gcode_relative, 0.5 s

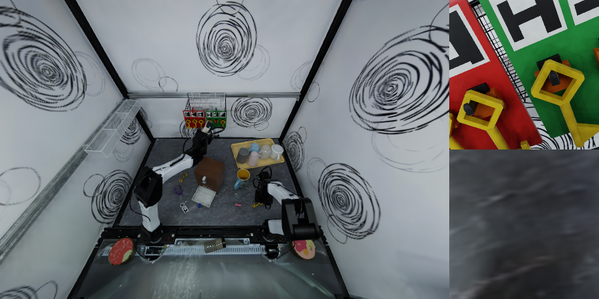R 179 -297 13, 0 0 -100, -26 -97 0, 45. L 530 59 312, 100 1 -5, -1 -90 -43, 46. Camera -121 -57 892, 64 -1 -77, -1 -100 1

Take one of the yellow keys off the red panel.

T1 G91 G1 X0.2 Y0.2 Z-0.1 A0.0 B0.0 C0.0 S46.2
T2 G91 G1 X-4.4 Y41.3 Z0.7 A12.9 B0.1 C-0.7 S46.2
